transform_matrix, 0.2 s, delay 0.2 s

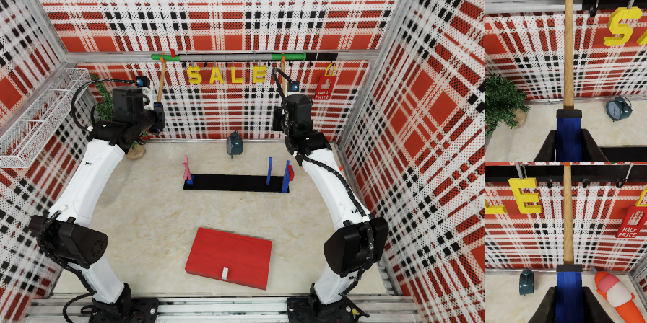R 511 -209 392, 96 1 -29, 1 -100 0, 24. L 509 217 393, 91 -3 -42, -5 -100 -3, 24. Camera -124 -61 882, 65 -1 -76, -1 -100 0
right matrix: 0.290 0.007 0.957 0.511 0.001 -1.000 0.008 -0.209 0.957 -0.002 -0.290 0.392; gripper: 0.024
left matrix: 0.419 -0.046 0.907 0.509 -0.045 -0.999 -0.030 0.217 0.907 -0.028 -0.421 0.393; gripper: 0.024

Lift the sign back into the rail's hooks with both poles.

right matrix: 0.290 0.009 0.957 0.536 0.002 -1.000 0.009 -0.206 0.957 0.000 -0.290 0.390; gripper: 0.000
left matrix: 0.429 -0.055 0.902 0.534 -0.037 -0.998 -0.043 0.221 0.903 -0.015 -0.430 0.391; gripper: 0.000
